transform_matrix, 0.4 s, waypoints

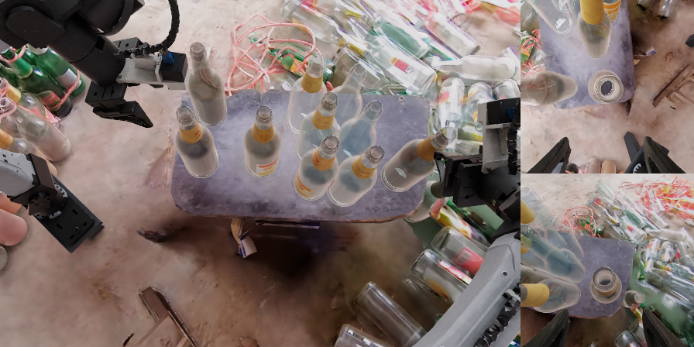R 487 -242 486, 49 57 -66, 75 -66 -1, 68. L 238 171 495, 21 -34 -92, -84 -54 1, 68. Camera 102 -176 1076, 26 23 -94, 66 -75 0
right matrix: 0.440 0.753 0.490 0.487 0.492 -0.658 0.569 -0.242 0.751 -0.009 -0.660 0.486; gripper: 0.068
left matrix: 0.499 -0.840 0.212 0.238 -0.767 -0.542 -0.343 0.171 0.403 0.009 -0.915 0.495; gripper: 0.068

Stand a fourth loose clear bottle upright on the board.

done
